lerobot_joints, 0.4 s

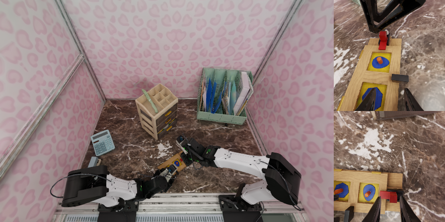R joints 54 84 47 -22 8 13, 227 -38 84, 42 33 -85, 62 -79 0, 31. L joints -78 77 10 30 -27 -12, 135 38 45, 59 -60 -54, -75 -65 -10, 43. Camera -117 55 887, 64 1 -77, 0 -100 -1
{"right_j1.pos": 54.0, "right_j2.pos": 84.5, "right_j3.pos": 47.3, "right_j4.pos": -21.9, "right_j5.pos": 8.2, "right_j6.pos": 13.0, "right_grip.pos": 33, "left_j1.pos": -77.6, "left_j2.pos": 77.3, "left_j3.pos": 10.1, "left_j4.pos": 30.1, "left_j5.pos": -27.0, "left_j6.pos": -12.2, "left_grip.pos": 45}

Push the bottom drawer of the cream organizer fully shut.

{"right_j1.pos": 49.8, "right_j2.pos": 88.7, "right_j3.pos": 48.4, "right_j4.pos": -9.9, "right_j5.pos": 7.0, "right_j6.pos": 7.5, "right_grip.pos": 41, "left_j1.pos": -75.2, "left_j2.pos": 69.4, "left_j3.pos": 12.0, "left_j4.pos": 29.2, "left_j5.pos": -22.3, "left_j6.pos": -13.9, "left_grip.pos": 46}
